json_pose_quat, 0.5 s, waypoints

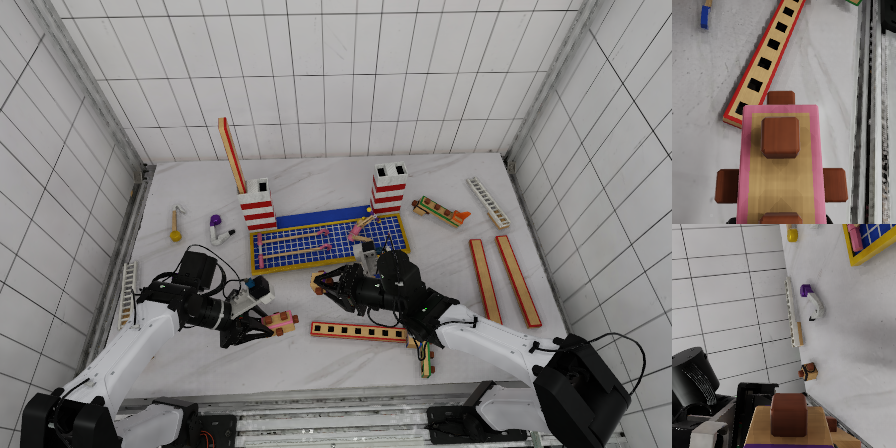R 250 12 181, 34 88 -33, -16 -29 -94, 31. L 183 133 127, -3 -77 -64, -94 -21 29, 31. Camera -99 -2 933, 55 -2 -83, -4 -100 0
{"right": {"position": [0.250, 0.012, 0.181], "rotation": [0.570, -0.799, 0.167, -0.092], "gripper": 0.031}, "left": {"position": [0.183, 0.133, 0.127], "rotation": [0.357, 0.740, -0.519, 0.233], "gripper": 0.031}}

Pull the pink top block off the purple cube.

{"right": {"position": [0.285, 0.039, 0.130], "rotation": [0.375, -0.911, 0.112, -0.133], "gripper": 0.000}, "left": {"position": [0.161, 0.141, 0.132], "rotation": [0.372, 0.771, -0.473, 0.209], "gripper": 0.000}}
